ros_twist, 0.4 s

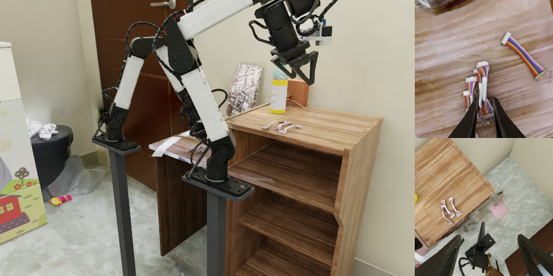R 135 -416 394, 37 -31 -88, -64 -77 0, 94. L 330 62 34, 38 -11 -92, -29 -96 -1, 25. Camera -644 -741 523, 73 59 -35, 63 -77 0

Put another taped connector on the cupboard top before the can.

right_twist: {linear: {x: 0.000, y: 0.000, z: 0.000}, angular: {x: 0.00, y: 0.00, z: 0.00}}
right_gripper: {position: 0.094}
left_twist: {linear: {x: 0.000, y: 0.000, z: -0.015}, angular: {x: 0.00, y: 0.00, z: 0.00}}
left_gripper: {position: 0.025}
